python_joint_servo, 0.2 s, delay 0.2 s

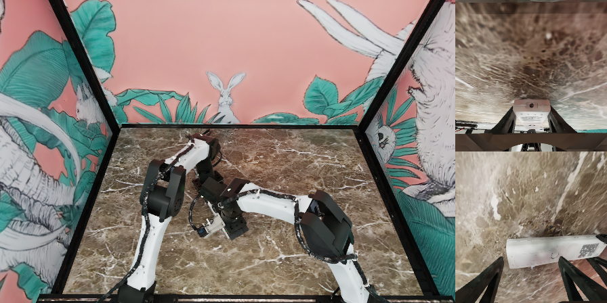R joints 57 125 98 -57 4 -65, 254 57 36, 10 5 -99, 85 52 11, 83. L joints -24 139 114 -80 15 -49, 364 120 17, -33 -17 -93, 51 -86 -3, 48. Camera -109 61 881, 63 0 -78, 1 -100 0
right.servo_j([0.994, 2.176, 1.703, -0.992, 0.067, -1.142])
right.gripper.move(0.083)
left.servo_j([-0.425, 2.426, 1.994, -1.400, 0.268, -0.861])
left.gripper.move(0.048)

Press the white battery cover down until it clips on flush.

right.servo_j([0.994, 2.181, 1.670, -0.958, 0.066, -1.134])
right.gripper.move(0.082)
left.servo_j([-0.426, 2.436, 1.986, -1.368, 0.270, -0.877])
left.gripper.move(0.030)
